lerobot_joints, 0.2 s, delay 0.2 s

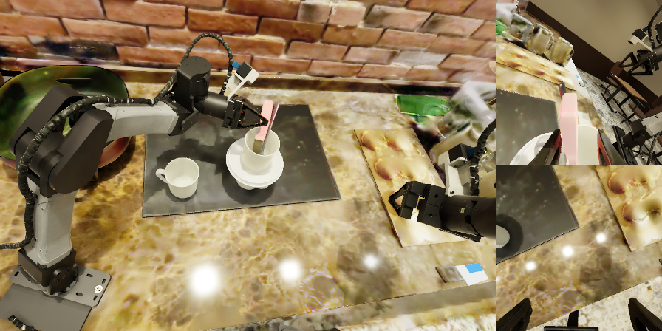R joints -12 78 98 -83 -6 -10, 281 -348 306, 47 2 -88, 1 -100 -2, 93. L joints -20 119 81 35 67 -33, 432 -17 242, 5 -100 -2, -82 -5 57, 37. Camera 2 -4 710, 53 -2 -85, 25 -95 18
{"right_j1.pos": -11.7, "right_j2.pos": 77.5, "right_j3.pos": 98.2, "right_j4.pos": -83.4, "right_j5.pos": -6.3, "right_j6.pos": -10.2, "right_grip.pos": 100, "left_j1.pos": -20.3, "left_j2.pos": 119.0, "left_j3.pos": 81.0, "left_j4.pos": 35.5, "left_j5.pos": 66.9, "left_j6.pos": -32.6, "left_grip.pos": 39}

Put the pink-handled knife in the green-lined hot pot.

{"right_j1.pos": -11.7, "right_j2.pos": 77.5, "right_j3.pos": 98.2, "right_j4.pos": -83.4, "right_j5.pos": -6.3, "right_j6.pos": -10.2, "right_grip.pos": 100, "left_j1.pos": -20.3, "left_j2.pos": 119.1, "left_j3.pos": 80.8, "left_j4.pos": 35.6, "left_j5.pos": 65.6, "left_j6.pos": -32.3, "left_grip.pos": 39}
